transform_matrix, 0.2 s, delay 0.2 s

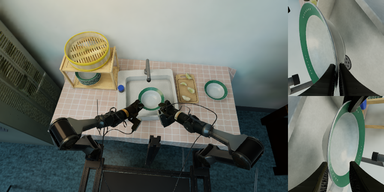R 238 -59 156, 59 60 -54, 41 36 84, 26. L 244 55 135, 61 -60 -52, -36 37 -85, 4. Camera -150 25 1024, 46 2 -89, 7 -100 1
right matrix: -0.697 0.407 0.590 0.238 0.716 0.359 0.598 -0.059 0.032 0.840 -0.542 0.156; gripper: 0.026
left matrix: -0.702 -0.363 0.613 0.244 -0.712 0.372 -0.595 0.055 -0.012 -0.854 -0.520 0.135; gripper: 0.004

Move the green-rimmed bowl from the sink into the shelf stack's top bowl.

right matrix: -0.562 0.471 0.680 0.238 0.827 0.295 0.479 -0.129 0.025 0.831 -0.555 0.148
left matrix: -0.614 -0.434 0.660 0.220 -0.790 0.328 -0.519 0.120 0.009 -0.839 -0.544 0.132; gripper: 0.000
